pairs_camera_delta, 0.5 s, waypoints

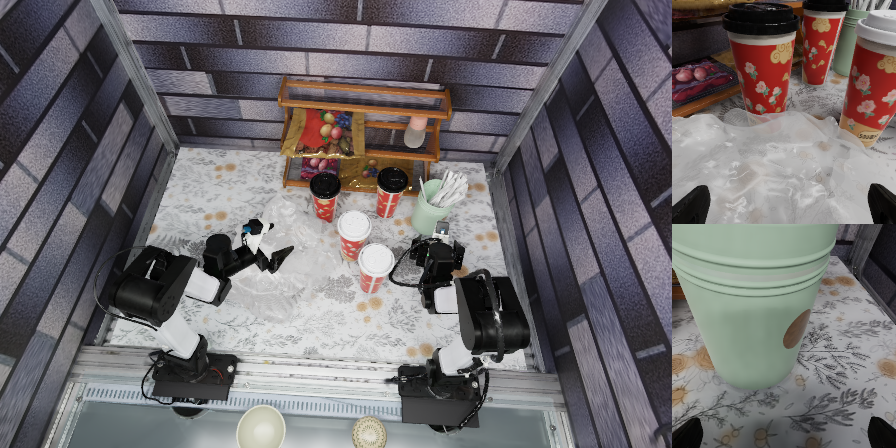R 294 51 1060, 26 -53 81, 96 16 -21, 95. L -158 40 1014, 76 -42 50, 64 64 -43, 95. Camera 1002, 2 -53 -85

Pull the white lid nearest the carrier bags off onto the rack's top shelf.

L: position x=+97 y=+5 z=-27 rotation rx=+5.4 ry=+17.5 rz=+15.3
